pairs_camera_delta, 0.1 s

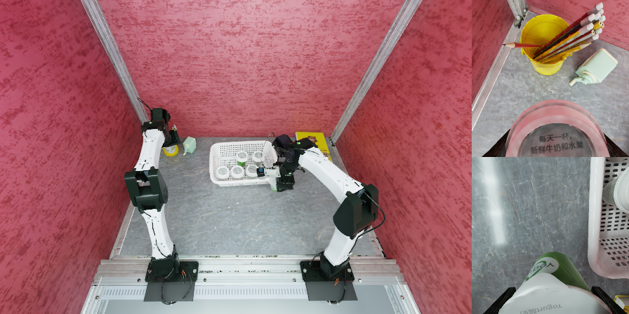R 186 113 833, -14 59 80, -1 -81 59, 69. L -335 -67 945, -19 16 97, 92 -32 23, 72. Camera 891, 1 -63 -78

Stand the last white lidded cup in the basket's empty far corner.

R: position x=-1 y=+48 z=+7 rotation rx=-2.2 ry=-0.2 rz=+2.1 grip=-2 | L: position x=+71 y=-8 z=-21 rotation rx=+2.9 ry=+1.9 rz=+1.6 grip=-4
